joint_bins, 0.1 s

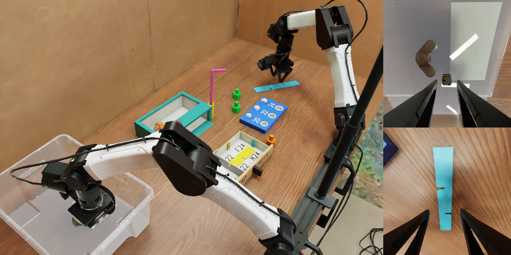R joints -33 130 104 -65 0 -87, 362 -489 51, -1 1 -100, 81 -59 -1, 56. L joints 26 138 113 -58 3 24, 448 454 30, 13 -1 -99, 3 -100 1, 36. Camera -44 666 779, 46 -60 -66, -79 -61 0

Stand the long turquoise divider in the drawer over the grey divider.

128 128 128 128 128 128 158 128 128 128 128 128 128 100
